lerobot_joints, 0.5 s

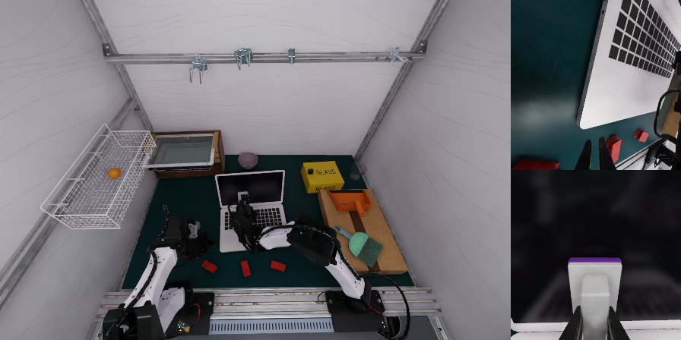R joints 61 131 75 36 56 20, 379 105 90, 98 7 -19, 7 -100 -3, 20. L joints 5 55 26 -41 36 -28, 195 222 66, 33 -56 -76, 27 -71 64, 8. Camera -134 52 890, 66 0 -75, -1 -100 0
{"right_j1.pos": 61.3, "right_j2.pos": 131.4, "right_j3.pos": 75.0, "right_j4.pos": 36.0, "right_j5.pos": 55.9, "right_j6.pos": 19.8, "right_grip.pos": 21, "left_j1.pos": 4.6, "left_j2.pos": 55.4, "left_j3.pos": 25.8, "left_j4.pos": -40.8, "left_j5.pos": 35.6, "left_j6.pos": -27.8, "left_grip.pos": 8}

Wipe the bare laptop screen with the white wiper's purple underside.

{"right_j1.pos": 64.6, "right_j2.pos": 140.3, "right_j3.pos": 93.0, "right_j4.pos": 22.2, "right_j5.pos": 58.6, "right_j6.pos": 24.1, "right_grip.pos": 0, "left_j1.pos": 19.2, "left_j2.pos": 48.0, "left_j3.pos": 24.0, "left_j4.pos": -29.3, "left_j5.pos": 31.5, "left_j6.pos": 0.4, "left_grip.pos": 13}
